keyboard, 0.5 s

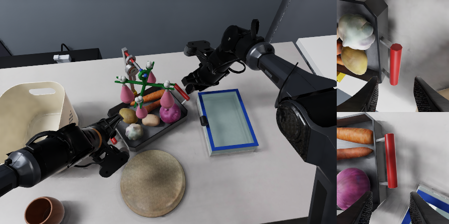R 83 540 429, -39 92 11, 83 29 48, 41. L -180 554 273, 0 85 52, -77 33 -55, 38. Camera 639, 0 85 53, 100 0 0

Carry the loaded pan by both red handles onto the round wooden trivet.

R> a7 f12 w10 q2 j2
